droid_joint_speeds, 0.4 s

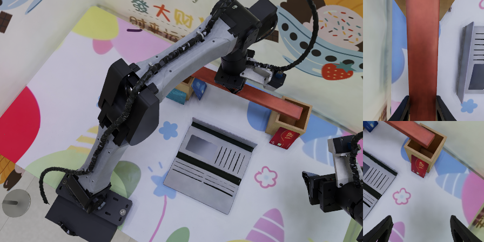R joints -18 68 56 -55 -27 -48, 272 -237 172, 47 32 -82, 58 -81 1, 76. L joints -24 128 122 -78 12 64, 407 16 132, 2 -23 -97, -100 -4 -1, 35. Camera 55 1 811, 28 14 -95, 44 -90 0

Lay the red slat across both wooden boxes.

[0.00, 0.00, 0.00, 0.00, 0.00, 0.00, 0.18, 0.00, -0.02, -0.13, 0.12, 0.01, 0.00, 0.76]
